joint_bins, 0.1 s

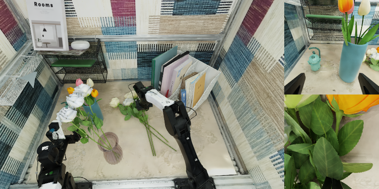R joints 28 137 115 -52 5 16, 470 -66 25, 25 5 -97, 20 -98 0, 4. L joints 11 20 7 8 11 1, 265 324 197, 100 1 -10, 1 -100 1, 92. Camera -109 -34 886, 63 -3 -78, -4 -100 0

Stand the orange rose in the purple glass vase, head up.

128 125 143 111 127 128 0 128 128 128 128 128 128 255
